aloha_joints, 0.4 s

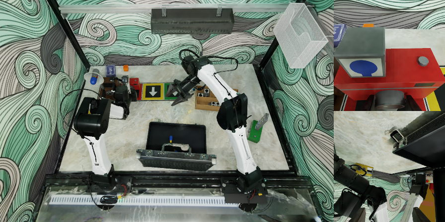R joints 26 140 139 -86 -50 84, 369 25 162, -31 70 -64, -86 -49 -12, 51. L joints -6 117 52 42 -7 -3, 517 262 57, 92 0 -40, 1 -100 1, 34. Camera -136 26 888, 52 2 -85, 1 -100 -2
[-0.106, 2.036, 0.904, 0.732, -0.116, -0.053, 0.38, 0.455, 2.440, 2.427, -1.503, -0.875, 1.471, 0.57]

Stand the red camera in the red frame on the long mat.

[-0.098, 2.085, 0.881, 0.765, -0.114, -0.038, 0.20, 0.455, 2.440, 2.427, -1.503, -0.875, 1.471, 0.57]
